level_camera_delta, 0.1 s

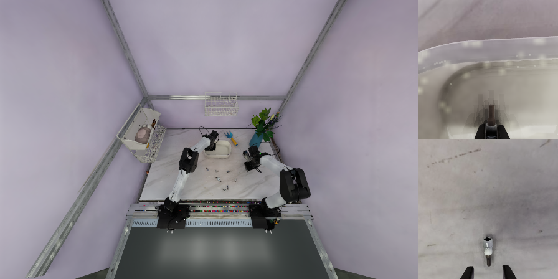R 314 867 422, -6 98 20, 94 -2 35, 25. L 10 898 617, 1 95 30, 100 1 -6, 10. Camera 919, 0 77 63, 100 0 0

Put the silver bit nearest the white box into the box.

R501515491496497500499 L502497504502502499490
